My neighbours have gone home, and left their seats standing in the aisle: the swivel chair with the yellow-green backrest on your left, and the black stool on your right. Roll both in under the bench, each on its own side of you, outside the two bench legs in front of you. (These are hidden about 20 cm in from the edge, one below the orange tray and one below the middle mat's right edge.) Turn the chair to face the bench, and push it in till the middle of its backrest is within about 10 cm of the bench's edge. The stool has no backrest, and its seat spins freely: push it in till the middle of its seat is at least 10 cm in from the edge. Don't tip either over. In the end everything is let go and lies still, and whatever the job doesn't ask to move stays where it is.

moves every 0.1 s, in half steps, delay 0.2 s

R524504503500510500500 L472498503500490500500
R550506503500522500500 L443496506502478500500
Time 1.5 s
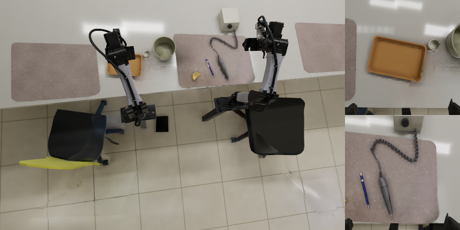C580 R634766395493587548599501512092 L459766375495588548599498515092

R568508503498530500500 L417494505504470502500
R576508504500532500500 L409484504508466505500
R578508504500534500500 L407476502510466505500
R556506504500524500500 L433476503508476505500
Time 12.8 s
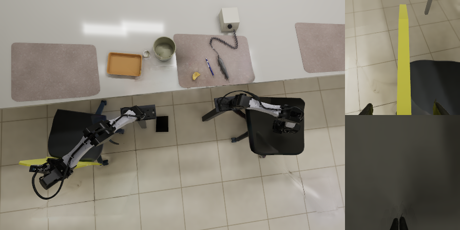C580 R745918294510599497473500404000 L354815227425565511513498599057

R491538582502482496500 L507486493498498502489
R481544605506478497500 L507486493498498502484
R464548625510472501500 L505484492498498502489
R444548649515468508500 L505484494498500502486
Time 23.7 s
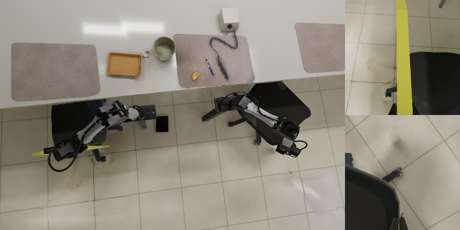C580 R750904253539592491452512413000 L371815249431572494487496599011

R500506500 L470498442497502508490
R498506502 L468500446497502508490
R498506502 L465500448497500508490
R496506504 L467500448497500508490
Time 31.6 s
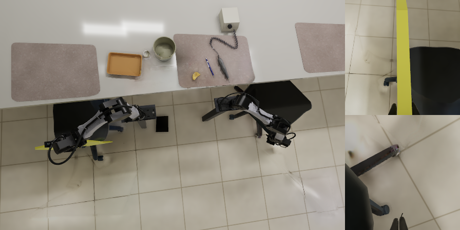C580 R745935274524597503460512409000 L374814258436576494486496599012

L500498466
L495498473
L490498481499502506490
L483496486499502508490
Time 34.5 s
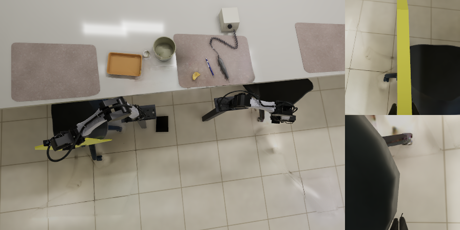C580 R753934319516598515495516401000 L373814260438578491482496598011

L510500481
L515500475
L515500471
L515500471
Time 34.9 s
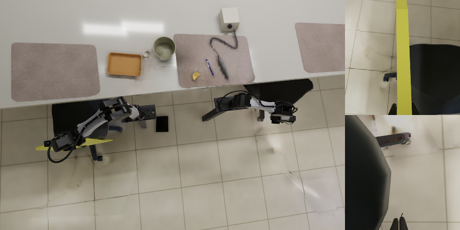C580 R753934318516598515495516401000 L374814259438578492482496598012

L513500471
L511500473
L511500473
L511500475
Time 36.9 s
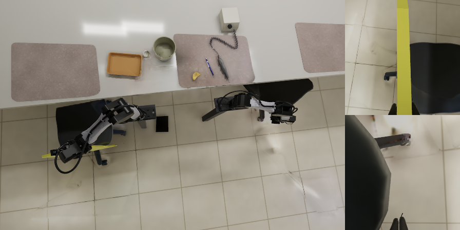C580 R753934319517597515495516401000 L383814248440580491481496598011

R515494602507478491500 L435500509501526510490
R514494628511472489500 L431500509501528510490
R508496652515470490500 L424500510501530510490
R502496649519470492500 L426500512501530512490
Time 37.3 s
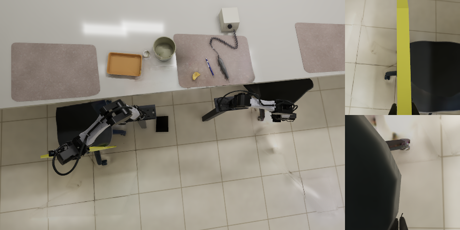C580 R756934322520597512499512401000 L381814247441581493483496599011

R497498661523468492500 L424502516503532512490
R494500666523468492500 L421502520503534512490
R490500646523472494500 L423502522503534512490
R487504639521476494500 L421502528503534512490
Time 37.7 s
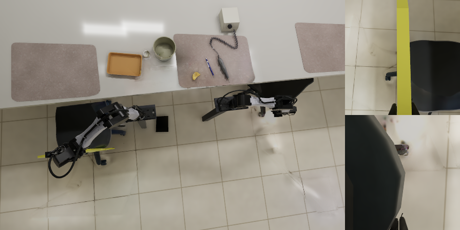C580 R760933334525596512509510401000 L377814245442581496488497599011

R488506631521478494500 L414502531503536512490
R480496574512486501500 L408502534502538514490
R472486521505492511500 L405502542502538514490
R470464481498498516500 L408504548504536515490
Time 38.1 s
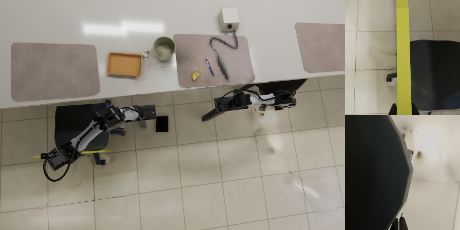C580 R762931349530594519520513403000 L373814243442581499493497600011

R482434464492500515500 L412504555504536515490
R505418458491502507500 L417504557504536515490
R514406465490502503500 L421504562504534515490
R503408472487502507500 L424504566504534515490
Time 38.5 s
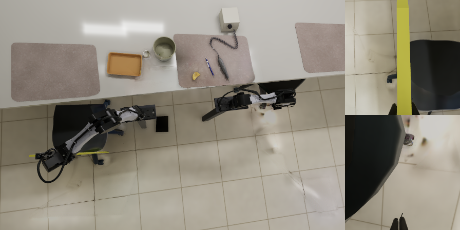C580 R756928347520596518519514403000 L367814243442581502498497600011

R490420479487500509500 L426504568504534515490
R490420485489500509500 L426504572505534513490
R489416487489500509500 L425504578505534513490
R493416489489502507500 L429504581504532515490
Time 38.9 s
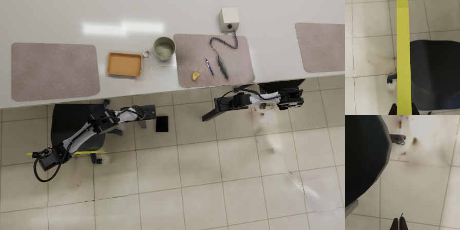C580 R758913343517598513517510402000 L363814244442581503500497600011

R499412494489502505500 L432504587504530515490
R496408498489502507500 L436506592505530513490
R494414501491502507500 L438506592505530513490
R495414506491504505500 L442506594505528513490
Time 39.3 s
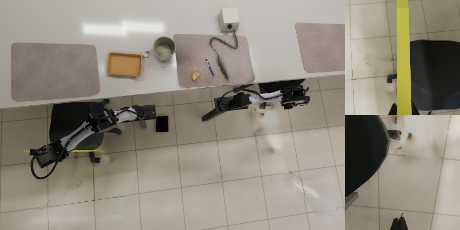C580 R758900341513599508516506401000 L360814248442581504502497600011

R497410510492504503500 L447506597505526513490
R500412516492504503500 L451506595505524513490
R504438519 L457508604505522513490
R510462519 L462508613505522513490
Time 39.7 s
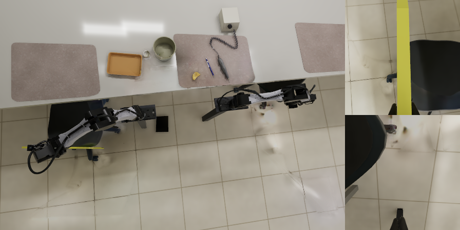C580 R757887339508600503514502401000 L356814253442581504502497600011

R506480515 L471508622505518509490
R504482515 L482510631508516505490
R504482515 L483510637508516505490
R504482515 L485510639508516505490
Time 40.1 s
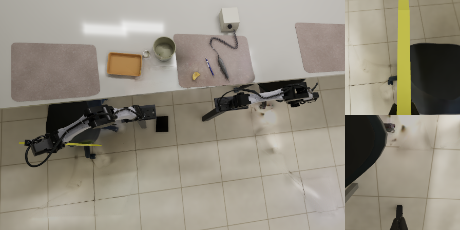C580 R757883340507600501513500401000 L352814260439579502501498600011

R506482515 L487510639508516505490
R507484511 L489510636506514505490
R506490505 L490510632506514505490
L492508628504512504490
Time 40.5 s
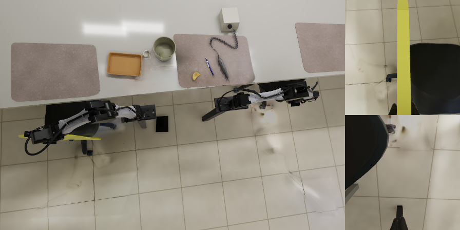C580 R757882341508600501513500401000 L350814271439579501498498600011

L493508624502510504490
L493510620502510504490
L494510616500508504490
L496510614500508504490
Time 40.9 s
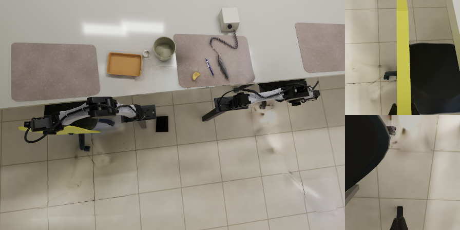C580 R758881342509600501513500401000 L349814284439579500496496600011

L498508610500506504490
L499508606500506504490
L499508600500506504490
L500508595497504506490
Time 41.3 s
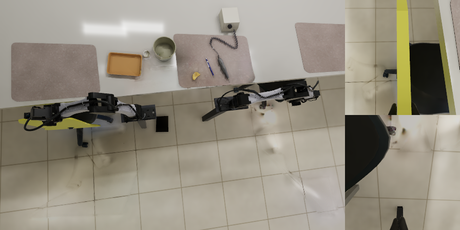C580 R758880342509600501513500401000 L348814295439579499493496600011

L500508576497506506490
L500508570497506506490
L501508564497506506490
L500508560497506506490
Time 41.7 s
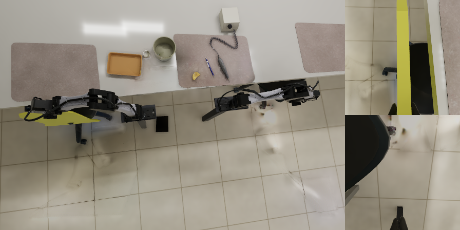C580 R758880342509600501513500401000 L347814303439579498491496600012

L503508547495504506490
L508508537495504506490
L511508529495502506490
L516508522495502506490
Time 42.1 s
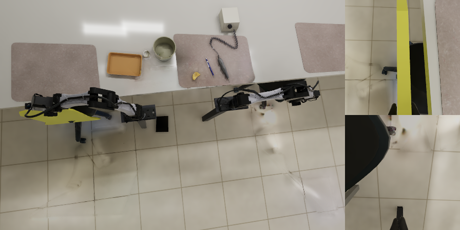C580 R758880342509600501513500401000 L348814306439579497490496599012

L516508518495500506490
L517508514495502506490
L513508513495502506490
L509508513495502506490
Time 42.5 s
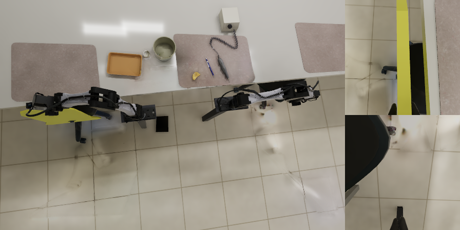C580 R758880342509600501513500401000 L349814307439579497489496599012

L507508513495502506490
L505508513495502506490
L505508513495502506490
L505508513495502506490
L505508513494504503490
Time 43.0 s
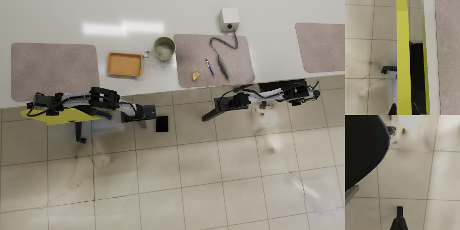C580 R758880342509600501513500401000 L350814307439579497488495599012

L501508510494504501490
L499508508494504501490
L497508508494506501490
L499508508494506499490
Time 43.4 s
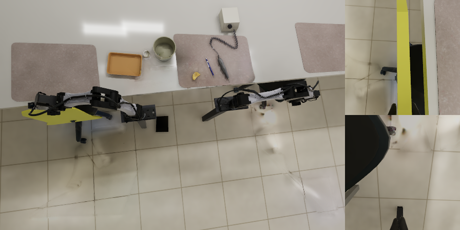C580 R758880342509600501513500401000 L351814308438578496487495599012

L499508506494506497490
L499508506494506497490
L497508506494504497490
L497508506494504499490
L497508506496504498490
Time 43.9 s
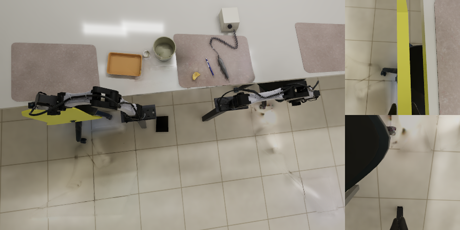C580 R758880342509600501513500401000 L350814308437578496487495599012

L500508504
L498506502
L498506502
L498506502
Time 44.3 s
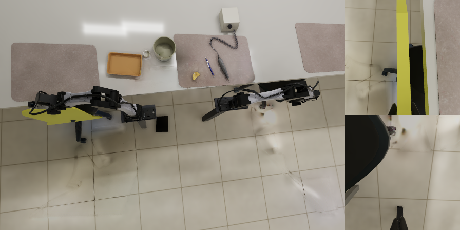C580 R758880342509600501513500401000 L350814308437577495488496599011

L498506502
L498506502
L498506502
L498506502
L498506502
L498504502
L498504502
L498504502
L498504502
L498504502498502500527
L498504500498502500527
L507518495499498494518
L545600471493488469500
L551660441489476455500
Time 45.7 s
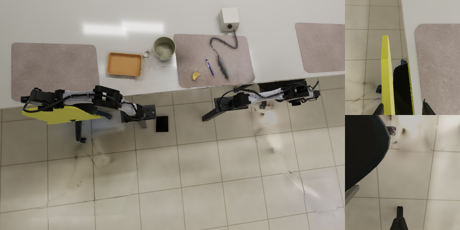C580 R758880342509600501513500401000 L343797314424565504498492600037

L545662438489476457500
L538644442488476462540
L544588448489478473540
L553536457488482481532
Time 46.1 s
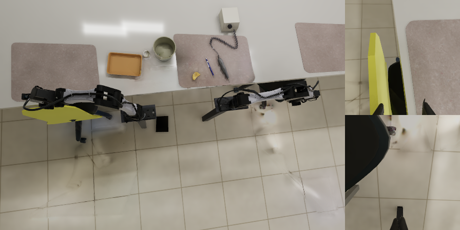C580 R758880342509600501513500401000 L346802316428570507500490600048

L574502464490484483515
L568432481492490501507
L570384487495492512500
L569366491494494515500
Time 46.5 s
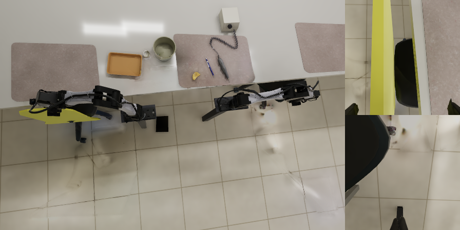C580 R758880342509600501513500401000 L355811312440580501494494600091

L549410493495494512500
L523452494495494510500
L507480495493496505500
L506488497494496503500
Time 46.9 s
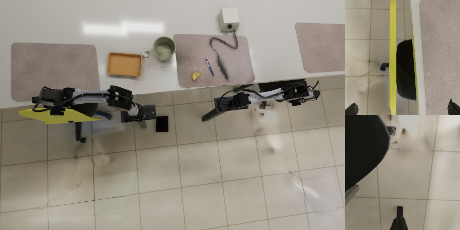C580 R758880342509600501513500401000 L364795311437578500492494599091

L506488497494496503500
L506488497494496503500
L506488499496498504500
L506488499
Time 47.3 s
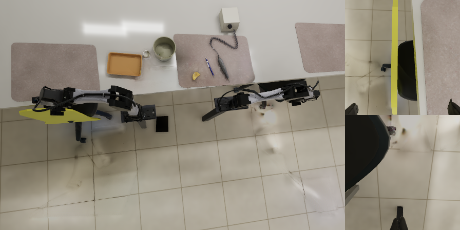C580 R758880342509600501513500401000 L364795310437577499491495599091

L506492499
hold
L502504502
hold
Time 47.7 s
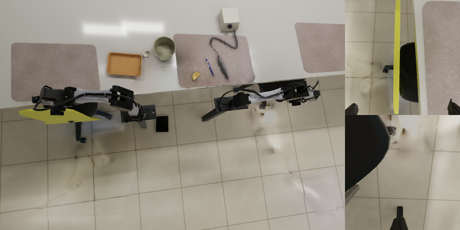C580 R758880342509600501513500401000 L365793310435576497490496599091

hold
hold
hold
hold
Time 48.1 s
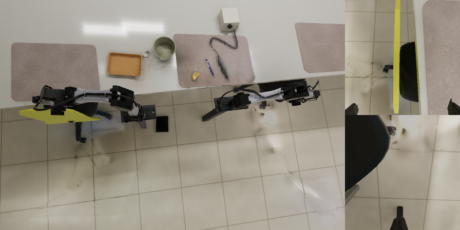C580 R758880342509600501513500401000 L365793310435576497490496599091

hold
hold
hold
hold
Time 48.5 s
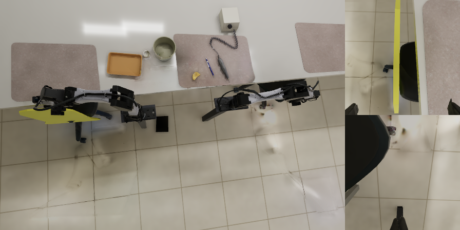C580 R758880342509600501513500401000 L365793310435576497490496599091

hold
hold
hold
hold
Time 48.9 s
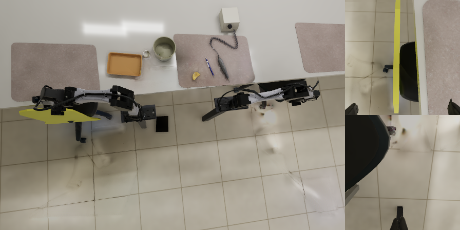C580 R758880342509600501513500401000 L365793310435576497490496599091

done
